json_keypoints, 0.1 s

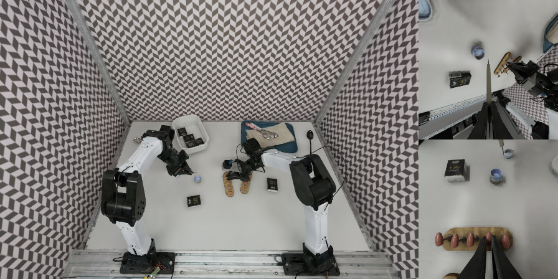R 350 -19 31, -10 69 -71, 99 13 -2, 10. L 318 156 136, -8 -60 -79, 53 -70 48, 8. Camera -105 64 884, 63 1 -78, 1 -100 -1
{"right": {"points": [362.3, -102.6, 116.1, 335.0, -21.3, 30.8, 364.9, -17.5, 30.2]}, "left": {"points": [328.3, 228.3, 231.3, 325.6, 146.4, 142.6, 311.0, 165.8, 129.4]}}

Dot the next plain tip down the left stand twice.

{"right": {"points": [361.8, -102.7, 121.6, 336.8, -21.1, 36.2, 363.1, -17.7, 35.9]}, "left": {"points": [328.4, 228.3, 231.2, 323.5, 149.1, 140.6, 312.9, 163.2, 131.1]}}
